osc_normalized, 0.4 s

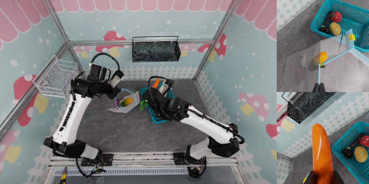R 279 -57 386, 93 2 -36, -20 -80 -57, 25. L 303 143 358, 48 -49 -73, -74 -67 -4, 1. Camera -132 34 876, 63 -1 -77, -1 -100 0

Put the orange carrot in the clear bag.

[-0.067, 0.492, -0.053, 0.065, -0.030, 0.056, 0.69, 0.000, 0.000, 0.000, 0.000, 0.000, 0.000, 1.00]
